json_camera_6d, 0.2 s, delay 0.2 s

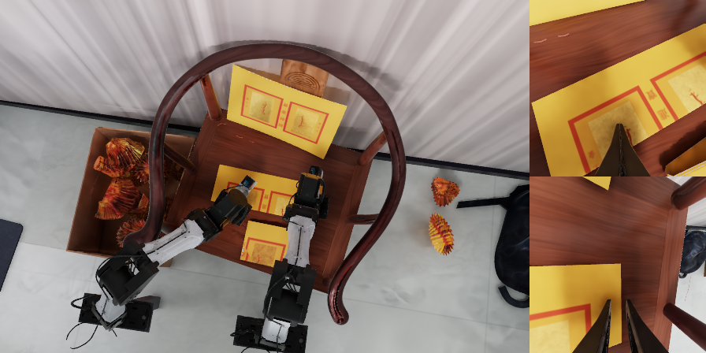R 164 77 1367, 36 -9 93, 93 14 -34, 21. L -65 67 1368, 37 -29 88, 78 61 -13, 0. Camera 1374, 0 -21 -98
{"right": {"position": [0.164, 0.077, 1.367], "rotation": [0.101, -0.986, -0.129, 0.929, 0.140, -0.342], "gripper": 0.021}, "left": {"position": [-0.065, 0.067, 1.368], "rotation": [0.499, -0.738, -0.453, 0.781, 0.610, -0.132], "gripper": 0.000}}

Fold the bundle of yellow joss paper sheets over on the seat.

{"right": {"position": [0.165, 0.088, 1.376], "rotation": [0.101, -0.990, -0.100, 0.929, 0.129, -0.347], "gripper": 0.000}, "left": {"position": [-0.064, 0.069, 1.369], "rotation": [0.500, -0.738, -0.454, 0.781, 0.610, -0.132], "gripper": 0.000}}
